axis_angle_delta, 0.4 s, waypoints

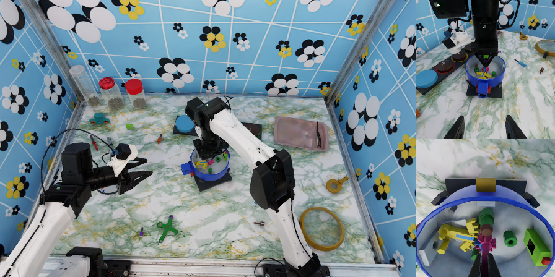R 355 -34 111, -1 -1 -100, 41 -91 0, 6. L 255 156 215, 44 -83 -34, -88 -47 1, 42. Camera -93 -31 884, 56 1 -83, 2 -100 1

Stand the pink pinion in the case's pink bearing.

right position: 0.1 0.0 -1.1; rotation: 0.88 -0.08 0.47 0.4; gripper: 0.0
left position: 0.1 0.0 0.0; rotation: -0.44 -0.90 0.02 0.4; gripper: 4.3
